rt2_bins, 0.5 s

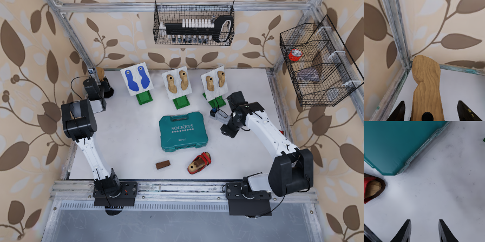R 258 -210 130, 14 18 -97, 83 -56 2, 34. L 581 468 119, 93 24 -28, 24 -97 -2, 62. Camera -122 -27 947, 47 3 -88, 1 -100 -2

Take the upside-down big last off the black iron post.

0 128 128 128 128 128 128 162 129 132 127 129 128 129 89
